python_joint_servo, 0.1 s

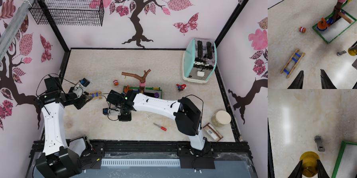R joints 67 118 96 -58 -4 -27, 169 102 85, 2 19 -98, 100 6 3, 26. L joints 21 62 55 -63 40 59, 239 278 199, 50 -50 -71, -71 -70 0, 31. Camera -120 42 918, 49 0 -87, 0 -100 0
right.servo_j([1.161, 2.058, 1.682, -1.013, -0.074, -0.479])
right.gripper.move(0.026)
left.servo_j([0.366, 1.074, 0.966, -1.095, 0.695, 1.026])
left.gripper.move(0.031)

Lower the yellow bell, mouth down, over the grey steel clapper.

right.servo_j([1.126, 2.121, 1.826, -1.122, -0.168, -0.782])
right.gripper.move(0.000)
